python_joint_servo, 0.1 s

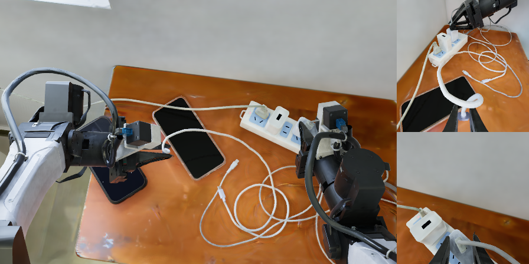R joints 9 98 34 36 -7 -3, 424 -136 90, 85 27 -45, 30 -95 -1, 26. L joints 8 104 58 -36 66 80, 337 119 110, 18 -89 -41, -98 -21 2, 12. Camera 165 35 846, 28 4 -96, 13 -99 0
right.servo_j([0.164, 1.704, 0.592, 0.636, -0.117, -0.055])
right.gripper.move(0.026)
left.servo_j([0.132, 1.811, 1.013, -0.634, 1.150, 1.396])
left.gripper.move(0.012)

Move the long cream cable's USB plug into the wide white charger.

right.servo_j([0.151, 1.574, 0.536, 0.587, -0.136, -0.064])
left.gripper.move(0.000)
